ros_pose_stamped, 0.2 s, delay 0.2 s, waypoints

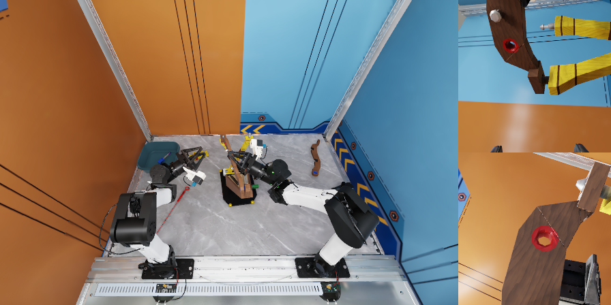R 335 50 309, 42 87 25, 36 10 -93, 30. L 378 174 278, 53 -81 23, 23 -13 -96, 48. Camera -129 51 876, 64 1 -76, 0 -100 -1
right_pose: {position: {x: 0.3346, y: 0.0504, z: 0.3087}, orientation: {x: -0.608, y: 0.051, z: -0.285, w: 0.739}}
right_gripper: {position: 0.0299}
left_pose: {position: {x: 0.3784, y: 0.1736, z: 0.2783}, orientation: {x: -0.139, y: 0.603, z: -0.737, w: 0.270}}
left_gripper: {position: 0.0477}

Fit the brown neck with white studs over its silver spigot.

right_pose: {position: {x: 0.3346, y: 0.0504, z: 0.2987}, orientation: {x: -0.600, y: 0.047, z: -0.289, w: 0.745}}
right_gripper: {position: 0.0000}
left_pose: {position: {x: 0.3785, y: 0.1740, z: 0.2790}, orientation: {x: -0.140, y: 0.603, z: -0.738, w: 0.268}}
left_gripper: {position: 0.0476}
